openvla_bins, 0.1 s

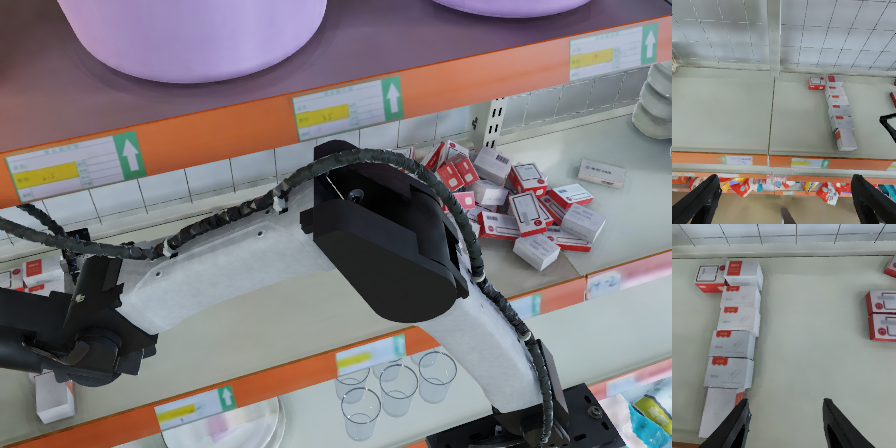R -267 121 762, -30 4 95, 92 -24 30, 53. L -447 179 514, -28 -23 93, 94 -28 21, 93. Camera 737, 0 -68 -73

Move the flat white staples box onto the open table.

148 115 137 131 124 123 147 128 128 128 128 128 128 255
